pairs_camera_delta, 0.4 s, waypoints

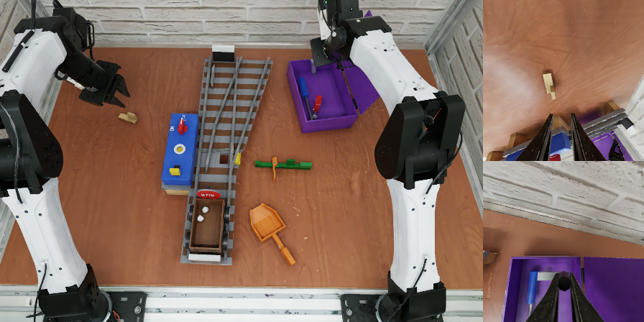R 227 -286 822, 7 -21 98, 97 -23 -12, 15. L -299 -155 782, 28 29 91, 35 -92 18, 25. Camera 716, 0 -44 -90

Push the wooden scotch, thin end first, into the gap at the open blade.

R: position x=+3 y=+9 z=+12 rotation rx=-0.7 ry=+0.0 rz=-0.6 grip=-2 | L: position x=+6 y=+19 z=+22 rotation rx=-7.2 ry=+0.3 rz=-0.1 grip=+1
